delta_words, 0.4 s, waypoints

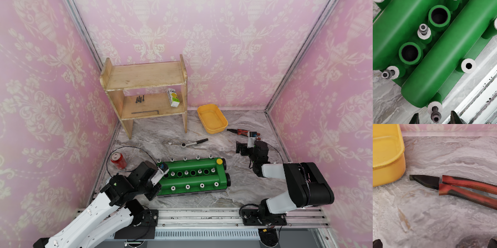R 353 797 503, -3 44 90, 100 2 3, 95. L -135 733 232, 32 89 32, 71 0 -70, 30. Camera 885, 0 77 63, 100 0 0

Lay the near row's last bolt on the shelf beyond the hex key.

R right 0 L left 6 down 34 near 6 tipnear 1 ccw 1 tipleft 1 open 1
